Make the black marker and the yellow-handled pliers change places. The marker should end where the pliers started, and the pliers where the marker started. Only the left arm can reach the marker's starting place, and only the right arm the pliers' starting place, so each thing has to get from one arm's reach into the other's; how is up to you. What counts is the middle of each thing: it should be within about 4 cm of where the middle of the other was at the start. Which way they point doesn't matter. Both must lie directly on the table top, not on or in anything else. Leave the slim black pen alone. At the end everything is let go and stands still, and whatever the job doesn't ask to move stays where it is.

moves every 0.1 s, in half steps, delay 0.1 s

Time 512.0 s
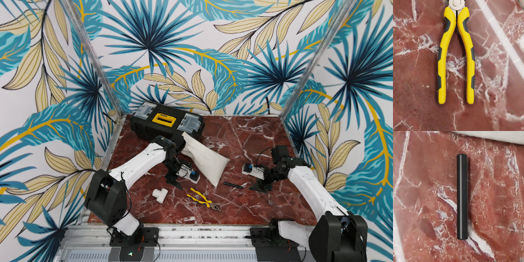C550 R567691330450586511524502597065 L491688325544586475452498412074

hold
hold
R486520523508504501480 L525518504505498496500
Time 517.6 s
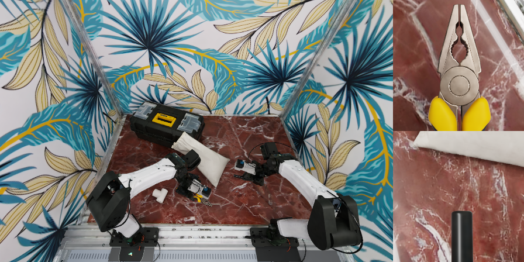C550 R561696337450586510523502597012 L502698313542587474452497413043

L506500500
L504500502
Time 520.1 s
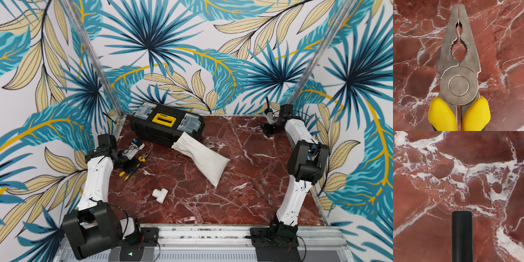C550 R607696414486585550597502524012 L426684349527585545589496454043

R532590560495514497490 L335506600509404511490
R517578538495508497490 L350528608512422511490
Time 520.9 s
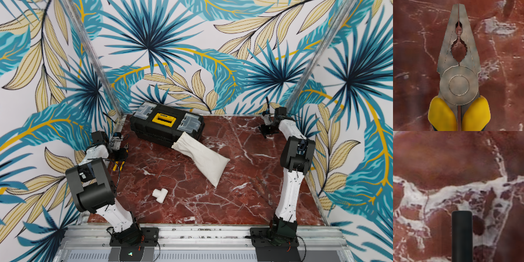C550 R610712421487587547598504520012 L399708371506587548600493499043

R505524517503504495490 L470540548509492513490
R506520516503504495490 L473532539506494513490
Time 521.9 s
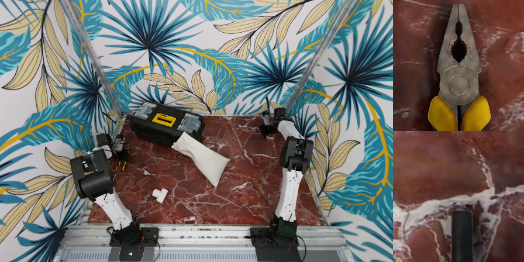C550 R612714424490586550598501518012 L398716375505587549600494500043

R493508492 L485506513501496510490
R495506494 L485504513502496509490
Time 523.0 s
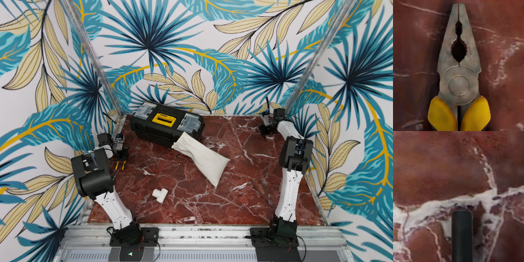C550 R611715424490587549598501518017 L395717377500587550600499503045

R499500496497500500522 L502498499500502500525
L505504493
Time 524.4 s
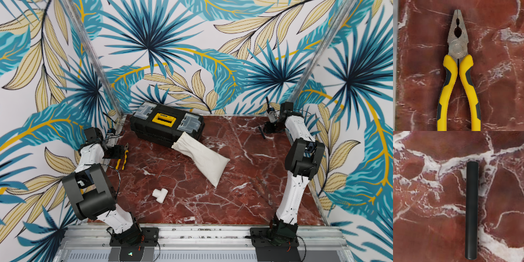C550 R610695412490589544598503518039 L396694368499586551600499502070

R514472507510498499500 L499498490
R515470511513498499500 L498496491
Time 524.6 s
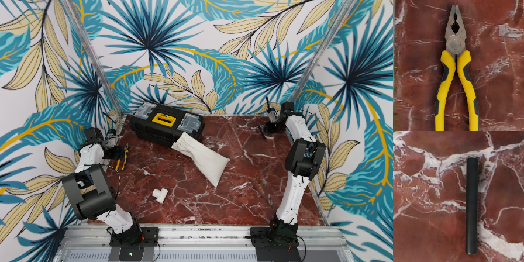C550 R610696411489590543598503518039 L396695367500587550600499502070

R515468514513498499500 L498494494
R515470514513500499500 L498494494
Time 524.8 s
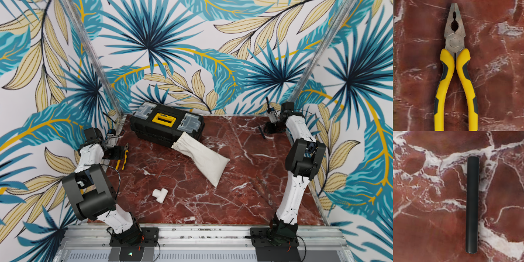C550 R611695411489589543598503518039 L396695366500587550600499502070

R510470515511500498500 L499494498
R505472514511500498500 L499494498
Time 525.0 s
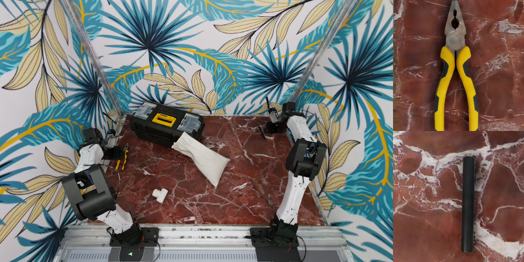C550 R612695411489589544598503518039 L396695366501587550600498502070

R499476511509498498500 L500494500
R499482508507500499500 L500494500
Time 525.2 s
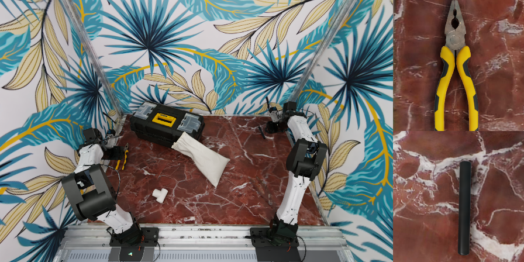C550 R612693412489588547598502518039 L396694366501587550600498502070

R500490506
R500498503
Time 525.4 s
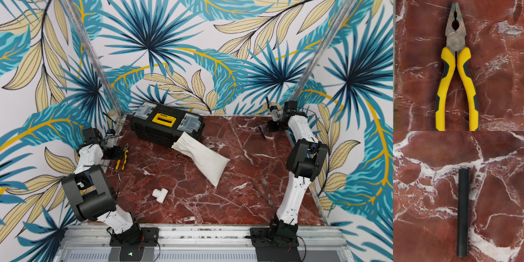C550 R612692412489587548598502519039 L396694366500586550600499502070

hold
hold
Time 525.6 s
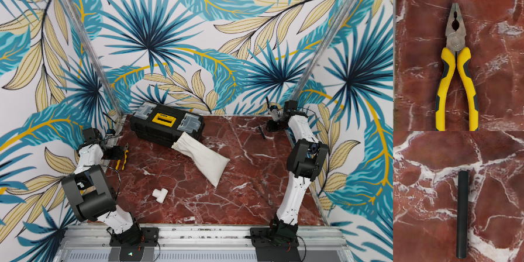C550 R612691413489587549598502519039 L396694366500586550600499502070

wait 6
R500504497
R500506497
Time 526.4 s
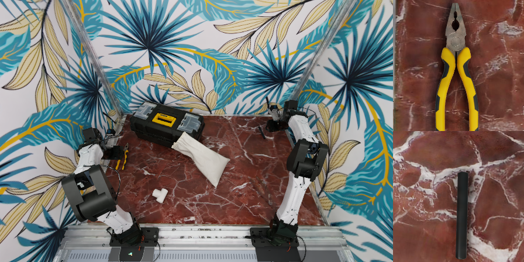C550 R612691413490587549598501519039 L396694366500586550600499502070

R500506497
R499506498
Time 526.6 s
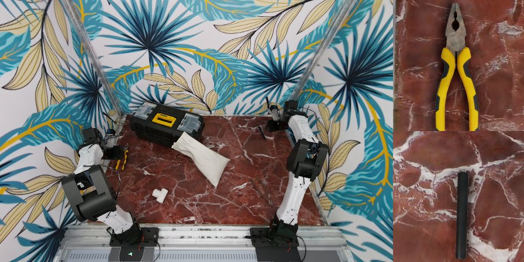C550 R612691413490587549598501519039 L396694366500586550600499502070

R500506497
R500504497
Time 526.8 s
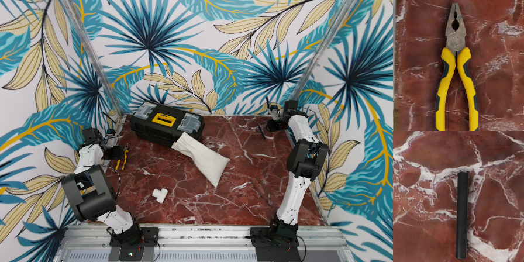C550 R612691413490587549598501519039 L396694366500586550600499502070

R500506497
R499506498
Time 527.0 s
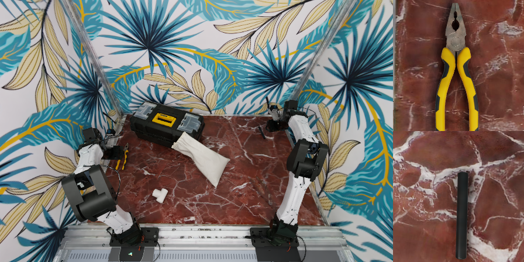C550 R612691413490587549598501519039 L396694366500586550600499502070

done
